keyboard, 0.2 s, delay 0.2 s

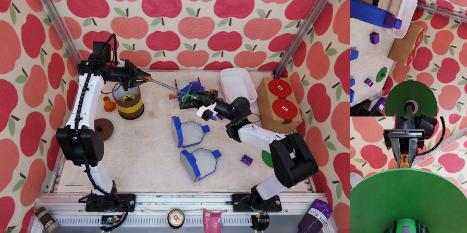R 71 658 485, -92 -18 34, 32 -85 42, 26. L -104 633 557, 85 44 28, 31 -86 41, 20. Camera 963, 1 86 51, 100 -1 0

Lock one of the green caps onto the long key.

R> x26 L> x20
